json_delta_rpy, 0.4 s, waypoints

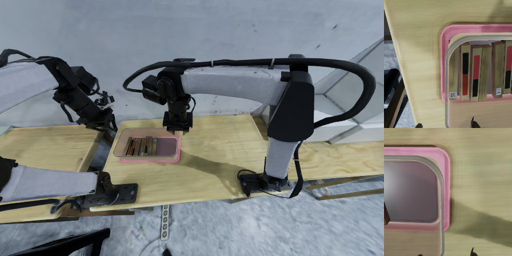R 188 32 136, 3 5 -100, -7 -100 -5, 34. L 220 312 139, 0 -9 -100, -7 -99 9, 35. Camera -82 0 531, 59 -5 -81, -7 -100 0

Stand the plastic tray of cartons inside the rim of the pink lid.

{"right": {"position": {"x": 2.1, "y": -2.4, "z": 8.9}, "rotation": {"roll": 1.3, "pitch": -0.5, "yaw": -0.5}, "grip": 0.38}, "left": {"position": {"x": -2.7, "y": 3.5, "z": 4.0}, "rotation": {"roll": -0.1, "pitch": -0.8, "yaw": -0.8}}}
